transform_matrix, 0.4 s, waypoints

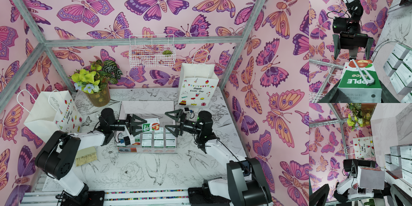R 300 -113 235, 39 92 -9, -16 -2 -99, 92. L 283 0 218, -5 -100 -3, -26 4 -97, 50. Camera -133 -40 919, 62 -1 -78, -3 -100 -1
right matrix: 0.906 -0.165 0.389 0.300 -0.398 -0.022 0.917 -0.113 -0.142 -0.986 -0.086 0.235; gripper: 0.092
left matrix: -0.966 -0.255 -0.050 0.283 0.040 0.043 -0.998 0.000 0.257 -0.966 -0.031 0.218; gripper: 0.050

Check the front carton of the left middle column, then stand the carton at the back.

left matrix: -0.980 -0.171 -0.098 0.272 0.099 0.002 -0.995 0.004 0.170 -0.985 0.015 0.236; gripper: 0.040
